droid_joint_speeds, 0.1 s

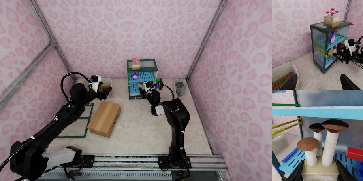R joints 17 116 52 63 -9 0, 506 -116 144, 89 45 -4, 45 -89 -1, 54. L joints -18 67 52 5 17 4, 370 133 309, 81 -56 -18, -57 -82 -1, 77. Camera -145 -62 880, 64 0 -77, 1 -100 0

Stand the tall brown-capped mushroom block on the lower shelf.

[0.03, 0.07, 0.12, -0.06, 0.07, 0.02, 0.86, 0.00, 0.00, 0.00, 0.00, 0.00, 0.00, 0.16]
